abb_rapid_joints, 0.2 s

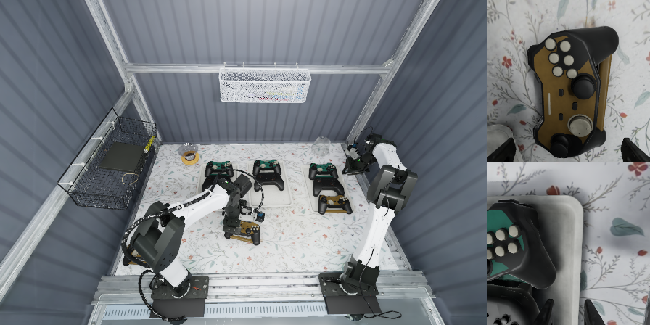R joints -22 138 123 -67 -15 -20, 480 -452 62, 21 20 -96, -1 -98 -20, 25. L joints -39 94 64 -55 9 63, 216 94 85, -3 -18 -98, -98 21 0, 87. Camera -118 78 867, 64 -1 -77, -2 -100 0
T_ROB_R: MoveAbsJ [-21.9,138.4,122.8,-66.8,-14.8,-19.6], vmax, fine, tool0;
T_ROB_R: g_MoveTo 24.6;
T_ROB_L: MoveAbsJ [-39.2,93.7,64.1,-55.3,9.2,62.6], vmax, fine, tool0;
T_ROB_L: g_MoveTo 87.1;

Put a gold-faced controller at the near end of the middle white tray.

T_ROB_R: g_MoveTo 24.9;
T_ROB_L: MoveAbsJ [-34.5,91.5,60.6,-50.9,19.3,68.4], vmax, fine, tool0;
T_ROB_L: g_MoveTo 86.9;
